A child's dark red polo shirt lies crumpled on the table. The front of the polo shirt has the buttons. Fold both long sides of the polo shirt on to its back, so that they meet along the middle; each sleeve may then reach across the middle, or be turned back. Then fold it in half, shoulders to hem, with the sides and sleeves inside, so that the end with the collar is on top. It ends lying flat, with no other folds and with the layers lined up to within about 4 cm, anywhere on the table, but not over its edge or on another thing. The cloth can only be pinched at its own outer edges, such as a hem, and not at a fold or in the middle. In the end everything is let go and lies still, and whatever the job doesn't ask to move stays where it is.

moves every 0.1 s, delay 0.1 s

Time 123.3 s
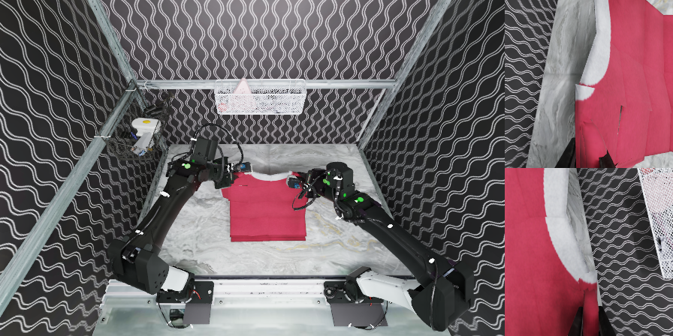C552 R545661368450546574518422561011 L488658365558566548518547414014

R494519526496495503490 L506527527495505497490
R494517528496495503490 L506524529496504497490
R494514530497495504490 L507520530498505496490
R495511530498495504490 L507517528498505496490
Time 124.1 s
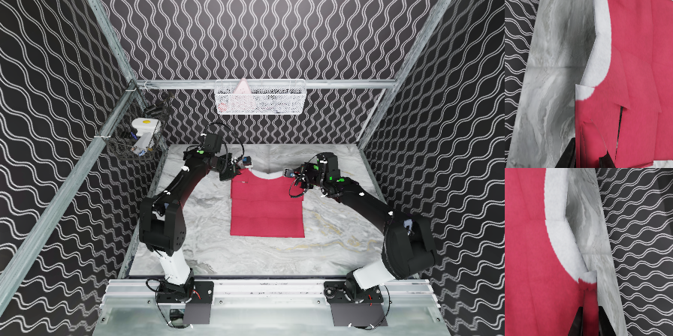C552 R544680388447557563516434573011 L489679385560571538515536408014

R496521528496495503490 L505526528496504496490
R496520527496496503490 L505525525496504496490
R496523528496496502490 L504528525495504497490
R496525528495496502490 L504529526495504497490
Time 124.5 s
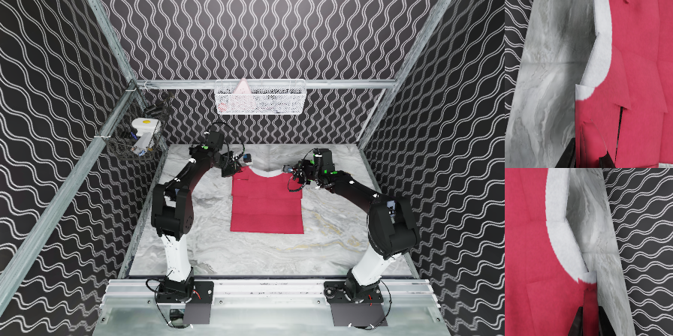C552 R544688396446559560516437576011 L489686394560572535514533407014

R496522527496496502490 L504526524495504497490
R498526527495496502490 L503530521494503497490
R498528526495496502490 L503532519493503497490
R497527525495496502490 L503530517493503497490
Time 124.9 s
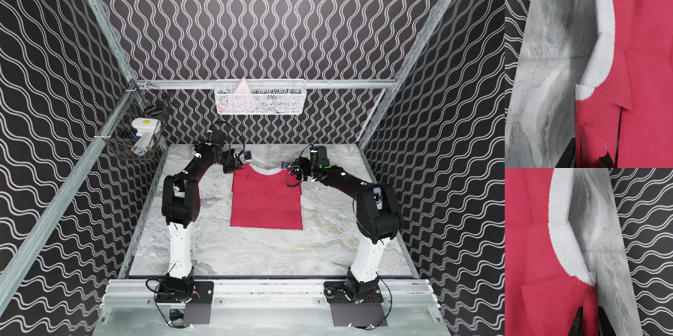C552 R544696405445561556515440579011 L489694404561572533513532406014

R498530524495496501490 L503531517494503497490
R498530523495496501490 L503530515495502498490
R498530521495497501490 L503528514495502498490
R499524511494497501490 L502522507495502498490
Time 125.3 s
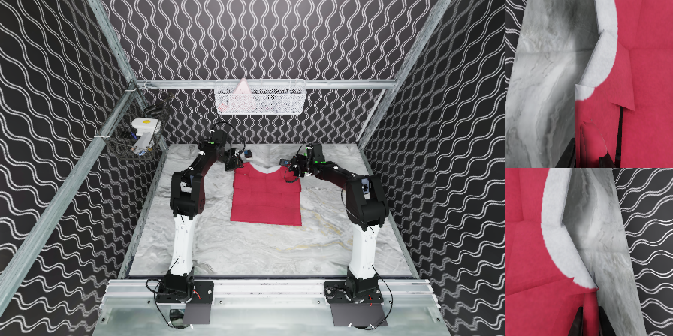C552 R543705417444562555514442580011 L490700414563571532512532406014

R499523507494497501490 L499529506494501499490
R499521506494497501490 L497535502492501500490
R498522506494497502490 L496538502492500501490
R499524503493498501490 L493540500491500502490
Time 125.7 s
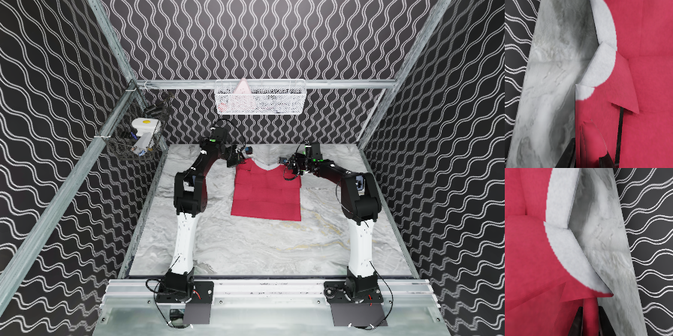C552 R543708421443562555513442580011 L492700418566567534512535407014

R499523500493498501490 L491542498490499504490
R499520499493498501490 L490544497490498504490
R499521499493497501490 L488544495489498505490
R499522498492497501490 L487545493488498505490
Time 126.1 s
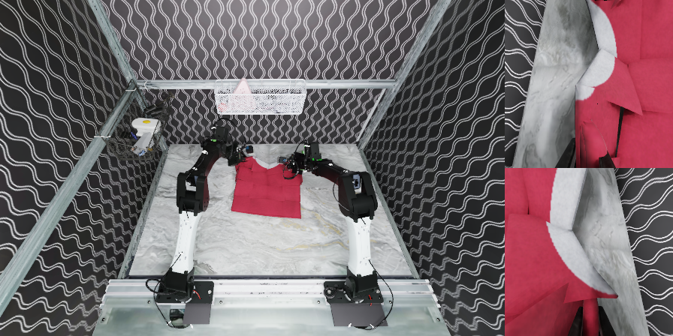C552 R543710424443562555514442580011 L493701421567565535511538408013

R499523497492497501490 L487546494488498505490
R499521495492498501490 L487545491487498505490
R498519492492498501490 L486543489486497505490
R497518491492497501490 L486542487486497505490
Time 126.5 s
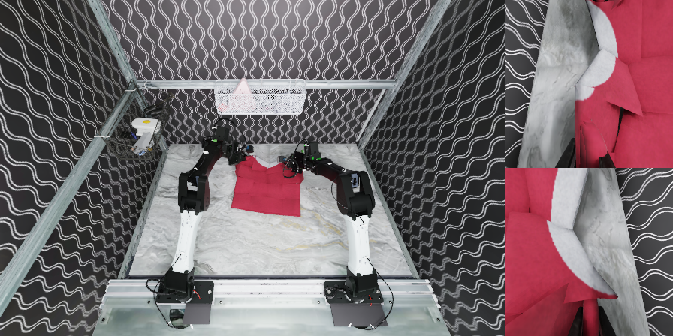C552 R544712426443562554513442580011 L493702424568564536511540409013

R497517491492497501490 L486541485485497505490
R497518490493497501490 L490533487488498503490
R498518490493498501490 L495524488491499502490
R498516490493498501490 L498518490493500501490
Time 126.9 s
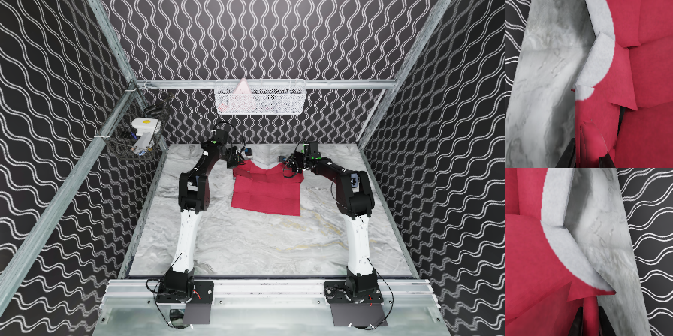C552 R544712426443562553513443581011 L490709422564570532512533406013

R499514491494498501490 L499512493495500501490
R498512492494499501490 L500507497
R498510493496499500490 L500505498
R498502497 L500505498
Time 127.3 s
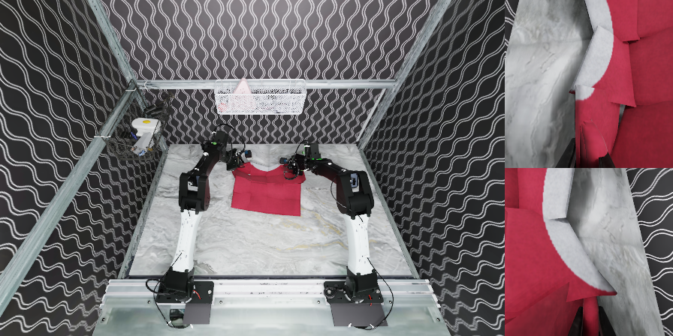C552 R544717424442565549513448584011 L490711420564571530512529405013

R498494502 L500504499
R498493503 L500504499
R499493503 L500504499
R499493503 L500504499
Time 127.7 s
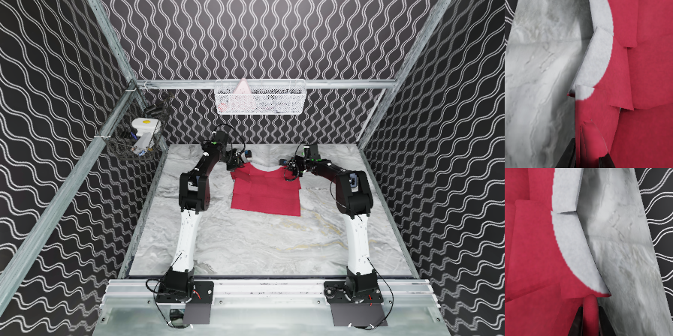C552 R544718423442566547512449585011 L490711420564571530512529405013

R500493503 L500504499
R500493503 L500504499
R500494503 L500503499
R501494502 L500503499
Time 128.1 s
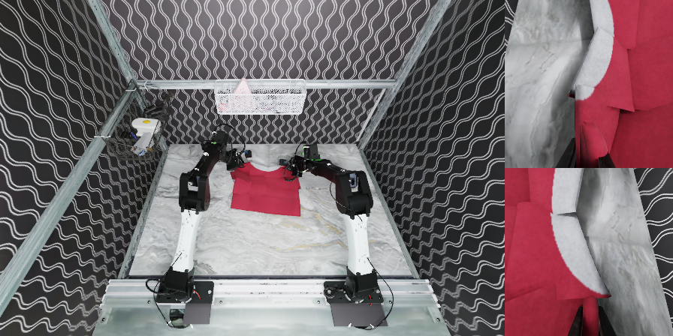C552 R544718423441565548512449585011 L490711421564571530512529405013

R501494502 L500503499
R501494502 L500503499
R501495501 L500503499
R501495501 L500503499
